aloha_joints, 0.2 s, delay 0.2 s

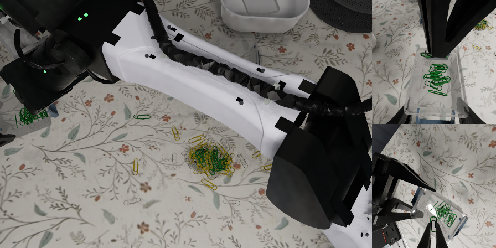R joints 57 132 122 -50 -20 14, 264 199 128, -2 59 -81, 73 -54 -41, 6. L joints 20 78 35 -39 54 79, 243 247 76, 35 -73 -58, -90 -44 1, 56. Camera 3 3 704, 36 -5 -93, -1 -100 5
[0.342, 1.365, 0.611, -0.683, 0.949, 1.385, 0.60, 0.996, 2.301, 2.135, -0.870, -0.345, 0.253, 0.07]

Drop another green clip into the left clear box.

[0.340, 1.366, 0.613, -0.678, 0.949, 1.382, 0.15, 0.997, 2.280, 2.121, -0.856, -0.355, 0.258, 0.00]
